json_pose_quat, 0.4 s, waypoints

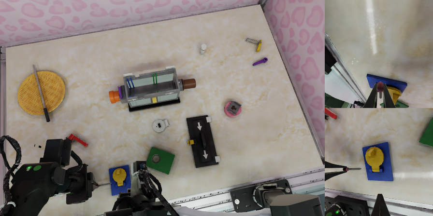R 103 116 82, 31 35 -88, -17 -89 -41, 0. L 146 229 47, -22 -28 -94, 98 -2 -22, 8. Camera 156 3 767, 27 -6 -96, -21 -98 0
{"right": {"position": [0.103, 0.116, 0.082], "rotation": [0.198, -0.963, 0.118, -0.138], "gripper": 0.000}, "left": {"position": [0.146, 0.229, 0.047], "rotation": [0.021, 0.693, 0.698, -0.178], "gripper": 0.008}}

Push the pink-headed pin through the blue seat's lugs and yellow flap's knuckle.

{"right": {"position": [0.100, 0.115, 0.072], "rotation": [0.176, -0.970, 0.106, -0.129]}, "left": {"position": [0.136, 0.234, 0.024], "rotation": [-0.004, 0.691, 0.700, -0.182], "gripper": 0.000}}
